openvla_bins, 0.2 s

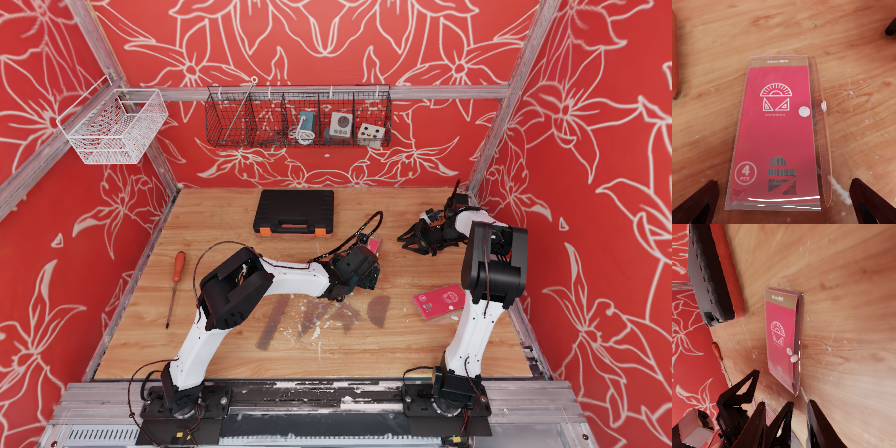R 206 56 968, -72 22 66, 59 69 41, 31. L 68 128 972, 26 -11 96, 93 29 -22, 93. Camera 848, 0 -67 -74

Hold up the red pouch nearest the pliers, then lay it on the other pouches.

128 127 127 129 128 128 83 123 134 133 125 131 128 255
